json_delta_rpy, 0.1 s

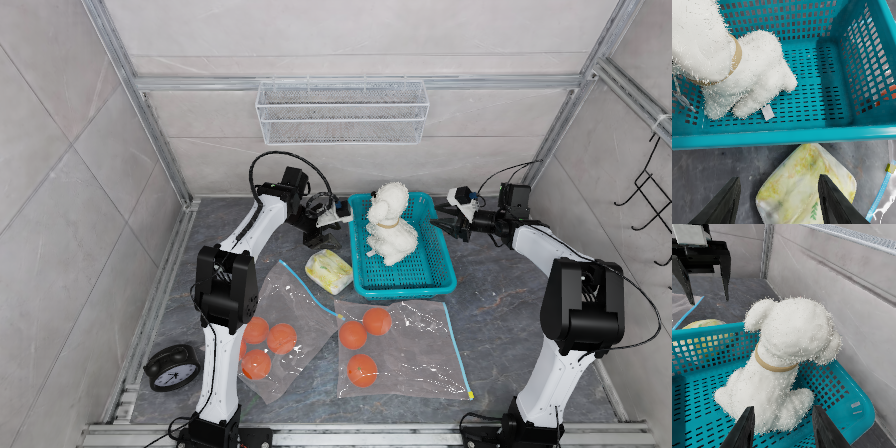R 491 -199 198, 44 85 -29, 90 -40 20, 42. L 460 65 149, 7 -71 -70, -100 0 -9, 58. Camera -116 66 889, 64 0 -77, 0 -100 0

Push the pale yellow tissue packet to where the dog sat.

{"left": {"position": {"x": -1.4, "y": 1.4, "z": -3.5}, "rotation": {"roll": 0.2, "pitch": -0.2, "yaw": -1.0}, "grip": 0.62}}
